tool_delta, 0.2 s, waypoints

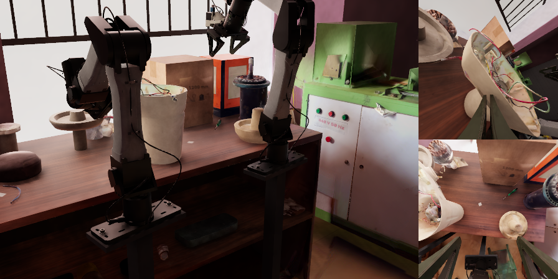R 44 162 1397, -32 88 35, 72 -1 69, 92. L -282 286 1223, 31 25 92, 66 -75 -1, 7. Camera 488, 0 32 95, 100 0 0

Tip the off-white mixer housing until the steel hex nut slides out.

R500500500 L501502499499500501501
